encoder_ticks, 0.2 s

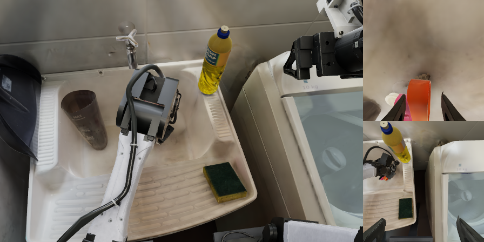R joints -12 77 99 -85 -5 -12, 273 -224 567, 48 -1 -88, 1 -100 2, 92. L joints -21 162 101 -30 -8 19, 425 44 33, 6 14 -99, -64 -75 -14, 46. Camera -18 92 902, 49 -16 -86, -13 -99 11
1906,2919,3177,1087,1993,1912,92,1808,3889,3203,1706,1955,2266,46

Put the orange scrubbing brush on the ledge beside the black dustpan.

1906,2919,3177,1087,1993,1912,92,1811,3870,3176,1741,1965,2265,45
